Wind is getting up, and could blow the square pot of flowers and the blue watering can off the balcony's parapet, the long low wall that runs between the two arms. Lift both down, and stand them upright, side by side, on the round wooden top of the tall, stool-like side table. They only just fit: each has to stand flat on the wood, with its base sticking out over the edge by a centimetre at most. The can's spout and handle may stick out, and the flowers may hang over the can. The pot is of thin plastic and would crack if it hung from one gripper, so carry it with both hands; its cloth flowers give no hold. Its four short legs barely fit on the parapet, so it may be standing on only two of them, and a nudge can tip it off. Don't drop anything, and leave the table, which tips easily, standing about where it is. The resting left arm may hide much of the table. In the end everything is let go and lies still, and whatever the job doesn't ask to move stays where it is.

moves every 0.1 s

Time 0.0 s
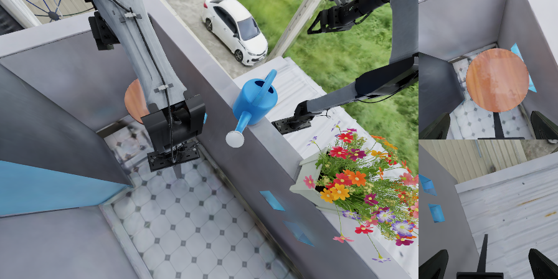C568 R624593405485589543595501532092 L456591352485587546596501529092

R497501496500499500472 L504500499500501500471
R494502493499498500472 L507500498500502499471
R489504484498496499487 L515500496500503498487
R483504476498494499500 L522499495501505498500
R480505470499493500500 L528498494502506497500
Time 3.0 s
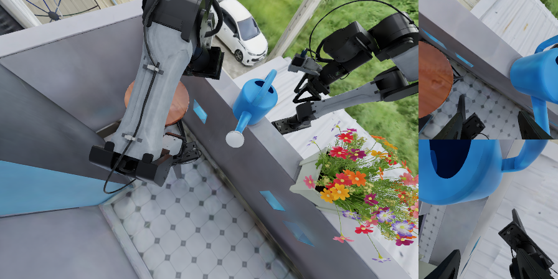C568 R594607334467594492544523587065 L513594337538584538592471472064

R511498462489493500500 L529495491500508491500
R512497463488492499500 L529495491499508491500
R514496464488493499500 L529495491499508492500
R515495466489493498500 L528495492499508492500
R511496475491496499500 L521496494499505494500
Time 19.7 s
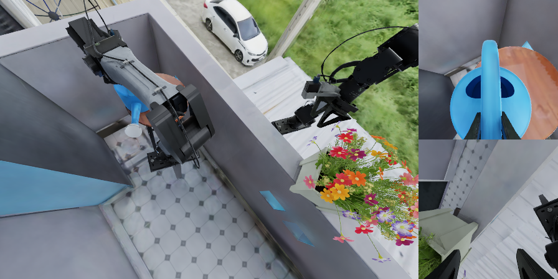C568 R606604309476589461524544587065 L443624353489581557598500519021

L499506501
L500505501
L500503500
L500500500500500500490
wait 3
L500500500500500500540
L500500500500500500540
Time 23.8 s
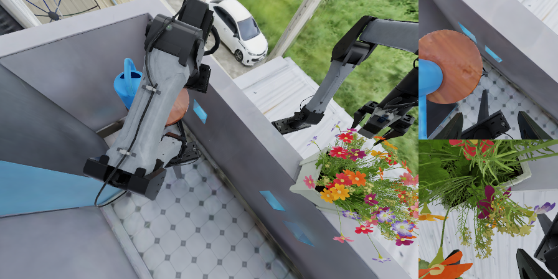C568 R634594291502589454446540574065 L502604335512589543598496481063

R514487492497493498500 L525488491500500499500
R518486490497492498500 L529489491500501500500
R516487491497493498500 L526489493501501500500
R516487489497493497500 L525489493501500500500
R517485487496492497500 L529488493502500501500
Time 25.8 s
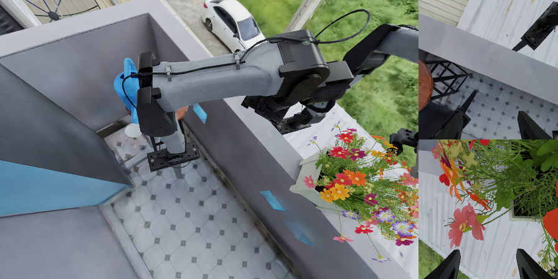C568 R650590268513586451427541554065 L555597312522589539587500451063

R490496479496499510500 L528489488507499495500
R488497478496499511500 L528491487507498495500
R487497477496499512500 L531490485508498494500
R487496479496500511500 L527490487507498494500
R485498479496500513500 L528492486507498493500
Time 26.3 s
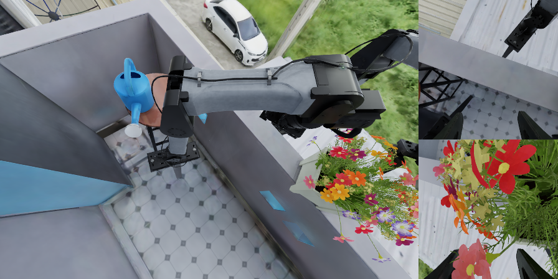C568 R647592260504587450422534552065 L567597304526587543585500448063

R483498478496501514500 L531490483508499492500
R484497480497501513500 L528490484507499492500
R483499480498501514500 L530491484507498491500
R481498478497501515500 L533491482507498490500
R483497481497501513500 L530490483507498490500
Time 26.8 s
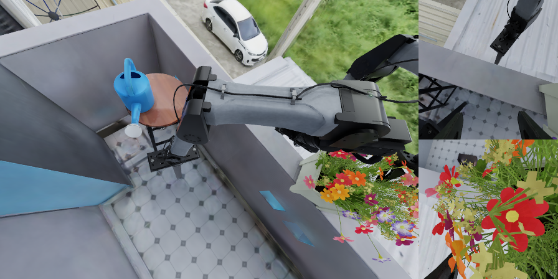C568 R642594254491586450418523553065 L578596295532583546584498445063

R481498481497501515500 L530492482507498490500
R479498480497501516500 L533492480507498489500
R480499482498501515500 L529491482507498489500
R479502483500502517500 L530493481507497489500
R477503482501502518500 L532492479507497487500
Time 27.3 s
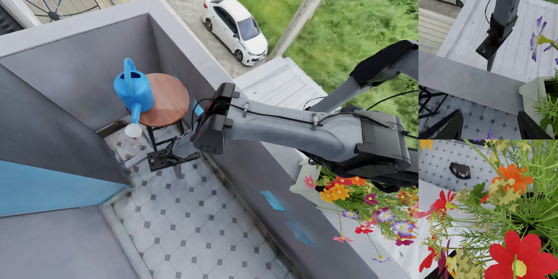C568 R638596248480583448416512552065 L588597288538578549583496444063

R478502484501502517500 L529492482506497488500
R479501486500502516500 L526494484506497488500
R480499488500502515500 L524493487506496488500
R481501490501502514500 L522492487506497489500
R483504491502502513500 L520493488506497490500
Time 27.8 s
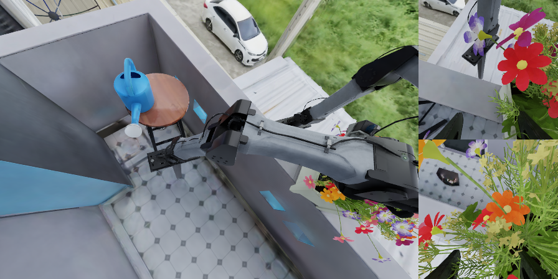C568 R633597243465579449416497553065 L599597279546571553582490444063

R485504492501502511500 L517493491505497491500
R488503495501501509500 L512492495504497492500
R489506497502501508500 L510492496504497492500
R490507497503501507500 L510493496504497492500
R490508497503501507500 L511495494504497493500
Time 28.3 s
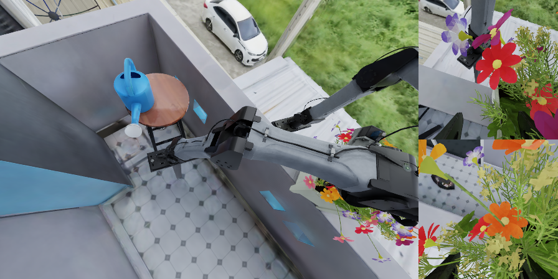C568 R631597242460576449416492554065 L603598277548568555582487444063

R490508497503502507500 L511496494504497493500
R490509497503502507500 L511497494504497493500
R490508497503502507500 L509496495503498493500
R492507497503501506500 L507494496503498494500
R493506498502501505500 L504494498503498496500
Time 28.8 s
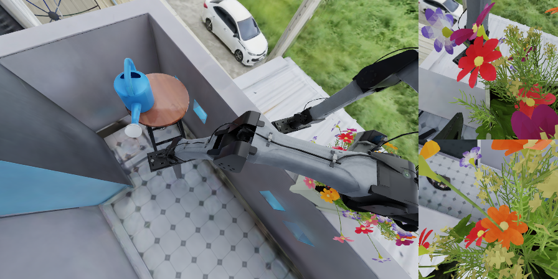C568 R629598241457575450417489554065 L606598276550566556582485445063

R494506498502501504500 L503495498503498496500
R494506499502501504500 L502495498503498497500
R494505499502501504500 L502495499503498497500
R495504499502501503500 L502496499502499497500
R496503499 L501497500
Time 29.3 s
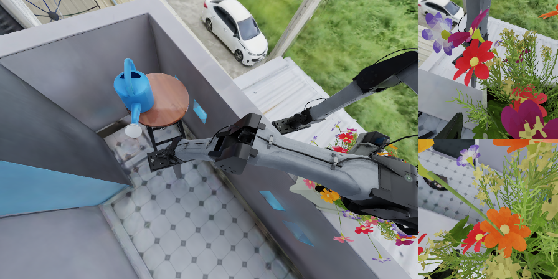C568 R629599241455574451417486554065 L606597276551564558582484445063

R497501500
hold
hold
hold
hold
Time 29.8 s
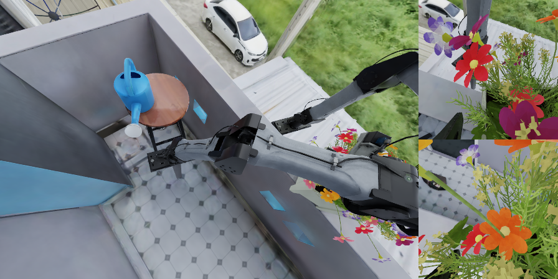C568 R628600241454574451417484554065 L607597276551562559582483446063

hold
hold
R500503500 L499504500
R500506500 L499507500500500501500
R500507500 L497506500
R500507500 L497502501500500501500
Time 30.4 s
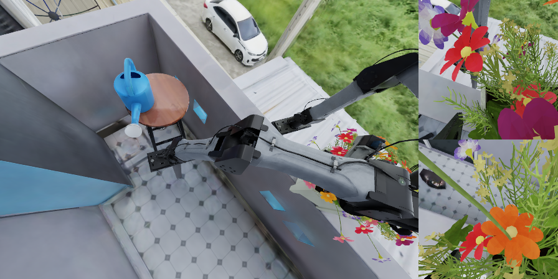C568 R628602241454575452417484554065 L607600275550563559583485446063

R500505501 L496501501
R500505501 L496501501
R500503502 L496502501
R500502502 L496499501499500499500
R500501502 L495496502
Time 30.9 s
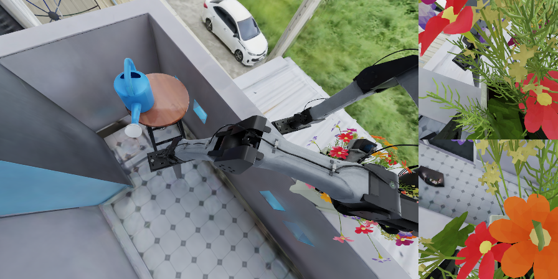C568 R628608240454575453417482554065 L607606275549564560583488445063

R500499502497500499500 L496495502499500499500
R499499503497500499500 L495496502
R499498503496500499500 L496498501
R500498503496500499500 L496499502
R500496503497500499500 L496497502498500499500
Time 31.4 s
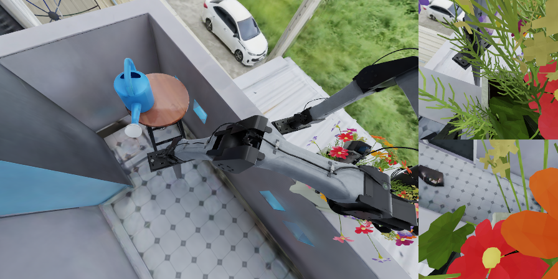C568 R628611240454575453418482554065 L607609275548564560583489445063

R500494503497500499500 L496493502
R500492502496500499500 L496491501
R500491502496500499500 L497491501
R500490503497500499500 L497491501
R500489503497500499500 L497491501
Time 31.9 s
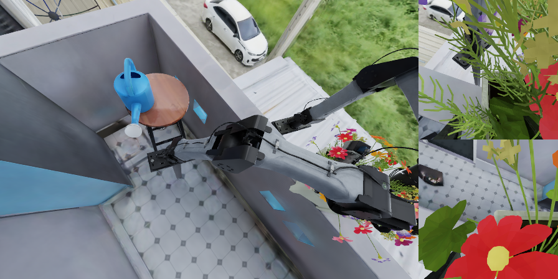C568 R628612240454575453418482554065 L607608275548564560583489445063

R500489502496500499500 L497492501
R500490502497500499500 L497494501
R500494501 L498498501
hold
L500503501
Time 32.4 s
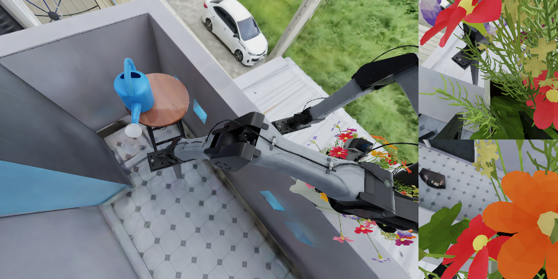C568 R628610241454574451417484554065 L606606275549564559583486445063

L500503501
L500502500
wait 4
R501500499500500500460 L500501500501500501460
R501500499500500500460 L500502500501500501460
R501500499500500500460 L501501500501500500460
R501500499500500500475 L502501500500500500475
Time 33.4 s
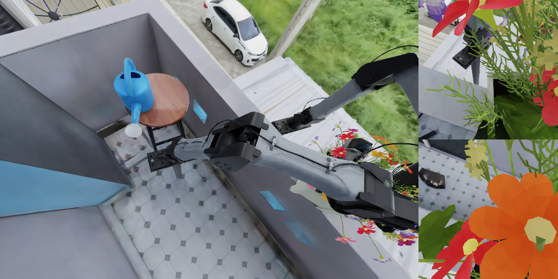C568 R628610241454574452418484554008 L606606275549564559583487446008

R501499499500500499492 L502501500500500500492
R502499499499500499494 L501501500501500500493
R502499499499500499494 L501501500501500500493
R502499499499500499494
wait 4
R499495499500500499505 L500496501501500500505
R498490500 L499491501
R487484504499503500500 L490485507500503500500
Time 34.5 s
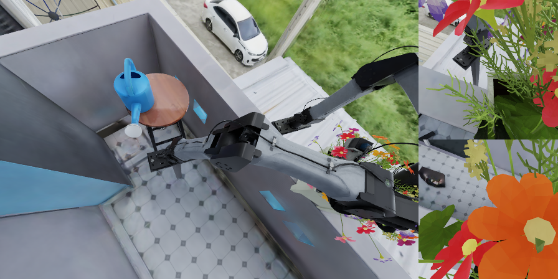C568 R628609242455576453417485554008 L606606276549563560583486446008

R474480508498505501500 L481480513499506500500
R461479513498507502500 L468480518500508502500
R454477517497507503500 L463479522499509502500
R464478516496505502500 L470481520499507500500
R466480518497504502500 L470483521499506499500
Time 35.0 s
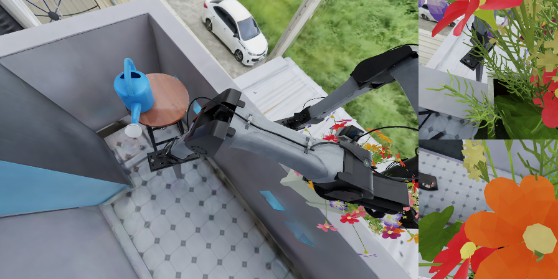C568 R615605245452576457422485561008 L596602281553565555579487439008

R464485520498504502500 L468486523500506499500
R467487518499504503500 L470487521501505500500
R466489521499503503500 L468488523501505500500
R465491523499503503500 L467491524501504500500
R469493521499502503500 L470492522501504500500
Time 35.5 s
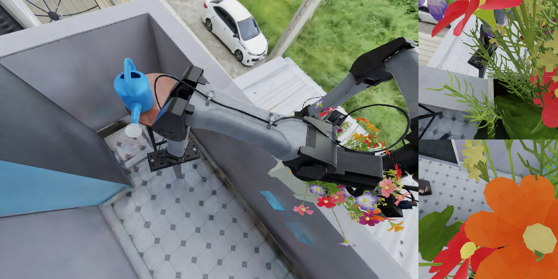C568 R602602251450576459426486565008 L586599287557565551575486435008

R468494522499502503500 L469492523501503500500
R467496523500502503500 L467494524501503500500
R471497521500501503500 L471494522502503500500
R470498523 L470495523502503500500
R469499525500501502500 L468496525
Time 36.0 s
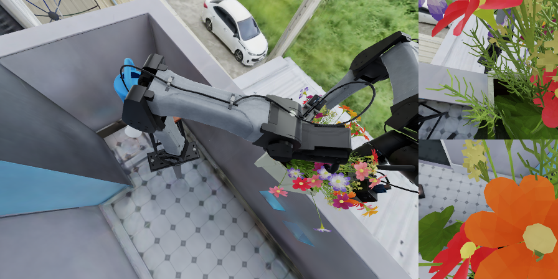C568 R589601258448576461428486568008 L574598295558565549572486432008

R473499522 L471496522
R472500523 L471497523502502500500
R470501525500501502500 L469498524501502499500
R474501522 L472498522
R474502523 L472498523501502499500
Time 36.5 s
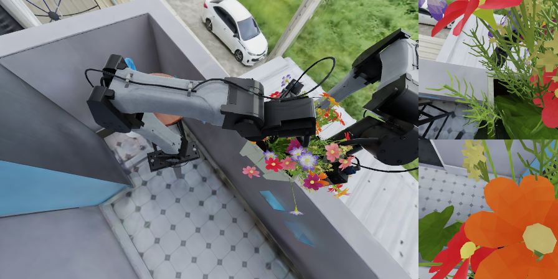C568 R574601267447576462430487571008 L561598305559565547570486430008

R472503525500500502500 L470500525501502499500
R476503522 L473499522
R476504523500500502500 L473500522502502499500
R474504524 L472500523
R477504522 L474500521502502499500
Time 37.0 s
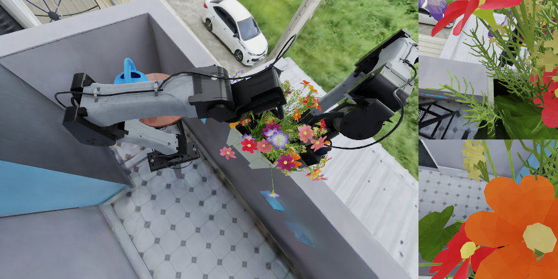C568 R563602276446575463432487572008 L549599314560566546569486429008

R475505522500500501500 L474500522502503499500
R472507523500501501500 L472502523502504500500
R476508518 L476502518502504500500
R476509518501501500500 L477503518502505500500
R474509520 L476504520502505499500
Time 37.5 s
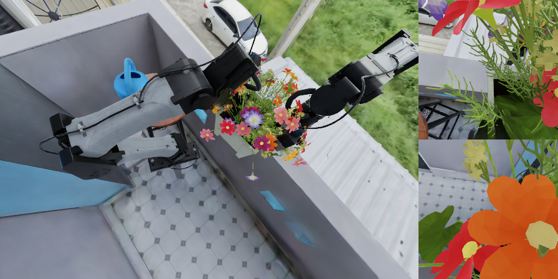C568 R551603286444575465434485574008 L539601324561566545569485429008

R470510523500502500500 L473504522502505499500
R470510523 L473504522502506499500
R470509523499502499500 L474503522502507498500
R470509523 L475503522502508498500
R480506514498502498500 L485499513502508497500
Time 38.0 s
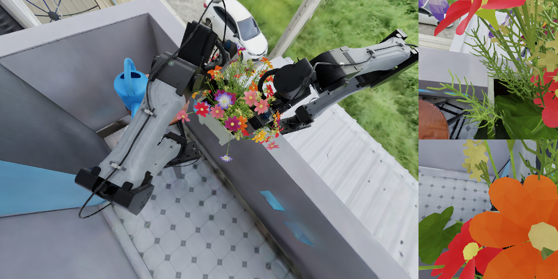C568 R538606297442575467436484575008 L526604335561566544567485428008

R480507515498502498500 L486499514502508497500
R476507519498503499500 L483499517503508497500
R478506518 L483497517504507497500
R476506520499503500500 L483495520505508498500
R473505523500503500500 L481494523506507498500
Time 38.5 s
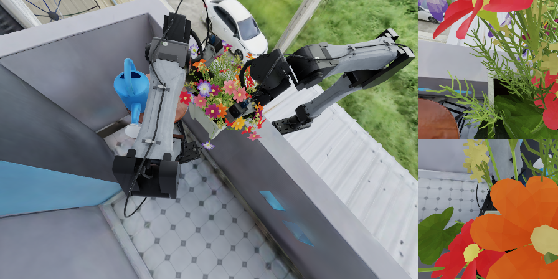C568 R529610303443575468439487578008 L519609342563568537564481426008

R477503520 L483491521507507498500
R476505522501503501500 L482491522508507498500
R473504524500504501500 L480492525508507498500
R477504522500503501500 L483490523508507498500
R476505523500504501500 L483491524508507497500
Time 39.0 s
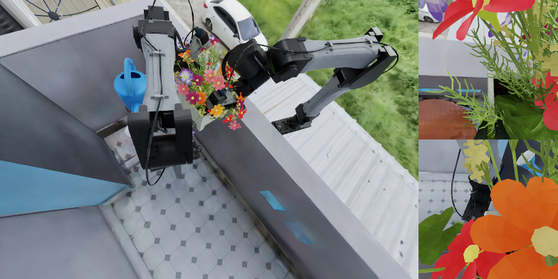C568 R518613313441575470442487581008 L509613352565568534561480423008

R474505525501504501500 L481491526508508497500
R477505523501503501500 L484490524509507497500
R476507525501504501500 L484491526509507497500
R474507526501504501500 L482492527509507497500
R477506524502504501500 L484491525509507497500
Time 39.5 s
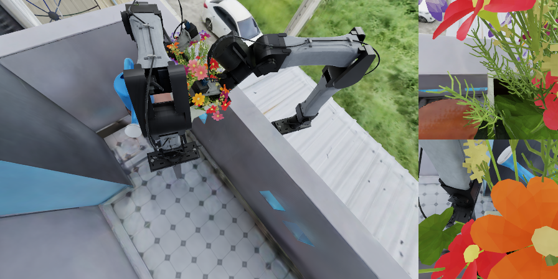C568 R507617323439575473448488584008 L500617362567569529555480419008

R475508526502504500500 L483493526509508496500
R473508527501505501500 L482492529510508497500
R477507524501504501500 L485491526510507497500
R477510525502504500500 L484493527510507496500
R474510526501505500500 L482493528510508496500
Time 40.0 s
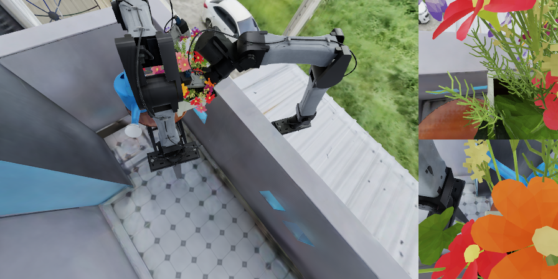C568 R496621331438575477453488588008 L492621372569569523549479416008

R478509524502504500500 L485493526510507496500
R478513525502505500500 L485496527510508496500
R476512526502505500500 L484496528510508496500
R479512525502505500500 L486495526511507496500
R481515522502504500500 L487498523510506496500
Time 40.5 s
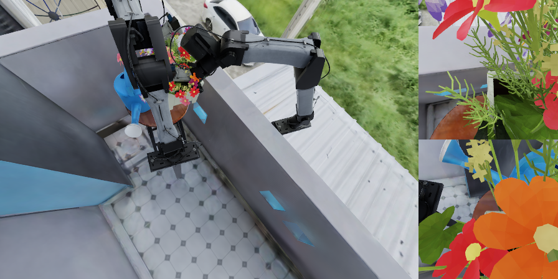C568 R486626340436575482460488591008 L485626381571568518542478412008

R484513519502504500500 L489496520510506496500
R485512518502503500500 L489495519510505496500
R488512516501503500500 L490495517510504496500
R490510514 L492494515509503497500
R493509511 L494493512509503497500
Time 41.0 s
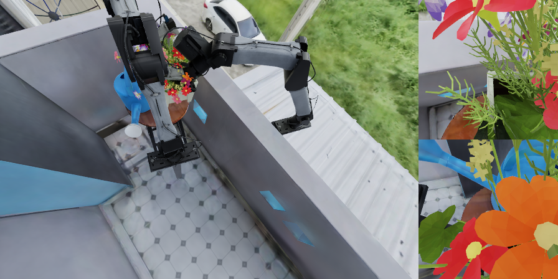C568 R480631345435575485463487592008 L482630385573567514538479410008

R495509509501501500500 L495493510509502497500
R497510508 L496493509509502497500
R497510507 L496494508509502497500
R497512508 L496495509509501497500
R497511508501501499500 L496495509509501497500
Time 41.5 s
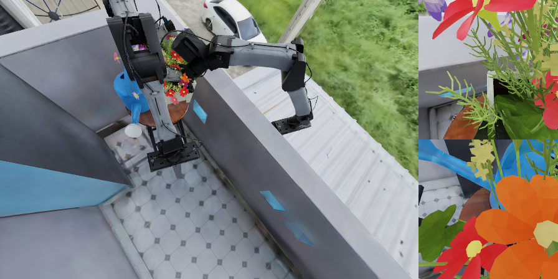C568 R479633345435575485464487592008 L481632386573567513536479409008

R499510508 L497493507508501497500
R499508508 L498491507508501496500
R500506507 L498490507508500496500
R500506507 L498489507508500497500
R500505507 L498489507508500497500
R500505507 L498489507508500497500
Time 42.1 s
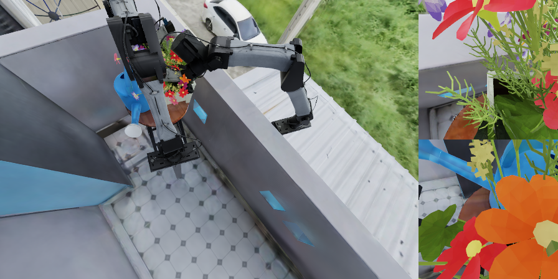C568 R478634346435575485464487593008 L481633386573567513536479409008

R500505507 L499489507508500497500
R501505506 L499490506507500497500
R501503505 L499492504505500498500
R501503503 L499494503503500499500
R501502502 L499496501
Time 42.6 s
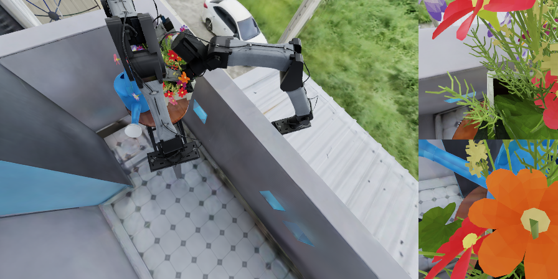C568 R478635347435575486464486592008 L480631388576563517535484408008

R501502500 L499498500
R501502499
R501502500
R500503499500501500500 L498500499
R499504498 L497501499500500502500
R499507498 L496503498
R499510497500501500500 L497506497500500502500
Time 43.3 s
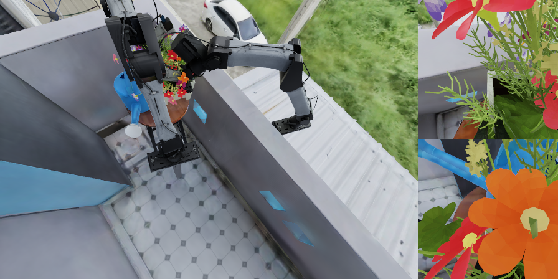C568 R477635348434574486464485592008 L480631388575564518535485408008

R499513497 L497508496
R501514496500501500500 L499510496500500502500
R502516495 L500512495
R504513494 L501510493
R505510494 L502508493
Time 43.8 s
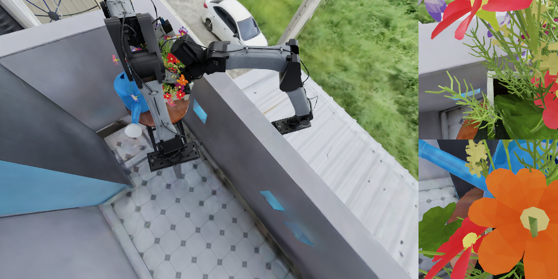C568 R476638348432573488465483592008 L478633389574565519535488407008

R505510493 L502508493
R505511494 L502509493
R505512493 L502509493
R505510493 L502508493
R505509494 L503507493
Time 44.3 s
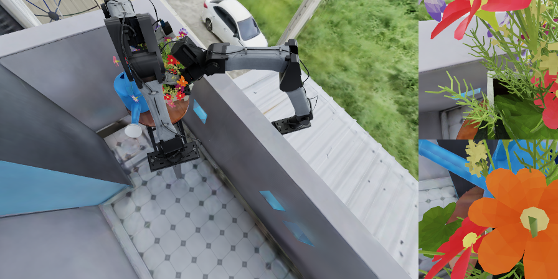C568 R476639348432572488465483592008 L478635389573565519535488407008

R506508494 L503506493
R506508493 L503506493
R505507494 L503505493
R506507494 L503505493
R506507494 L502504493
R506507494 L502504493
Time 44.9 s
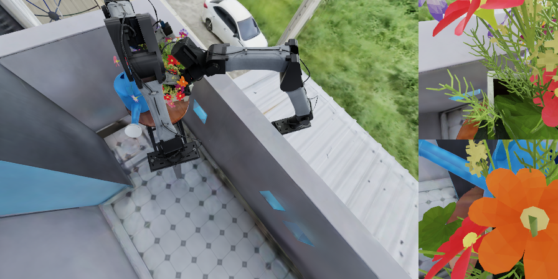C568 R476639348432572488466483592008 L479635388574564520535488407008

R505507496 L501504493
R505507496 L501504494497500501500
R505507496 L501503495497500501500
R505507497 L501503496
R505507498 L500503497
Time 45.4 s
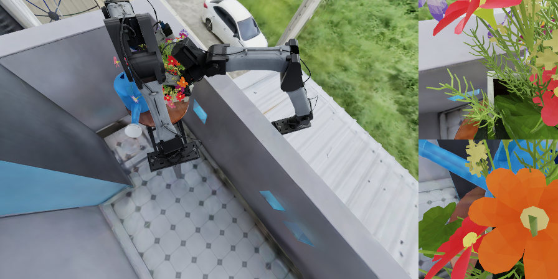C568 R476639347432572487466484593008 L479635388574564520535488407008

R504506499 L500503498
R504506499 L500503499
R504506499 L499503499
R503506499501500498540 L500502499498500501540
R503505499501500498540 L500502499499500501540
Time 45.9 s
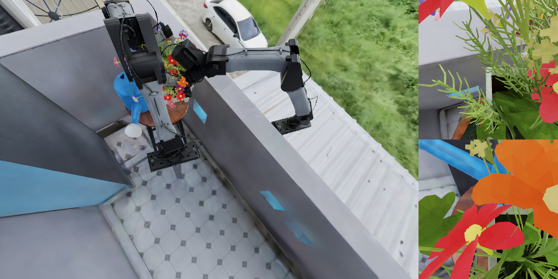C568 R477641347434574487466486593036 L478637387572567518535487407036

R499500500501499500522 L502498501500500499521
R497497500 L504496503501499497500
R497496500 L504495504501499496500
R497496500502499502500 L504495504501499496500
R497496500 L504495504501499497500
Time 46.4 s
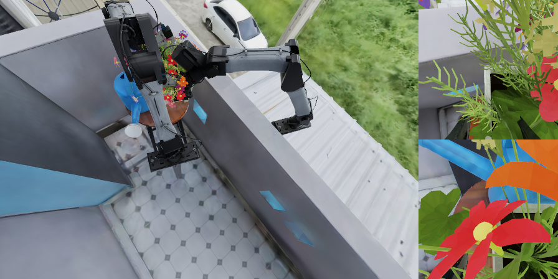C568 R478642346435575487466487593048 L478637386572567518535487407047

R501491503 L503488503
R505485505 L502481503
R513473506 L503469505501501502500
R521461509 L505460508502502505500
R524455510504495507500 L513468511501504512500
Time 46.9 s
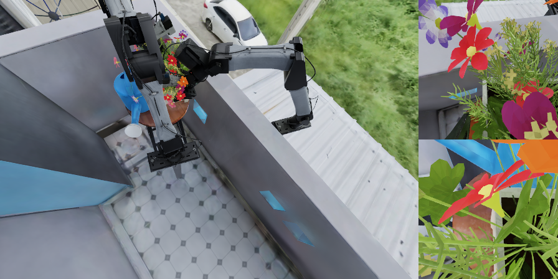C568 R483640348438577488465487593048 L479628387573566517534487407047

R524453508508490511500 L522479512500506519500
R525462502511485513500 L527489510497506523500
R527472496513481512500 L525492510496504525500
R529481492515480511500 L522492509496501525500
R529483491516480510500 L521492508497499525500
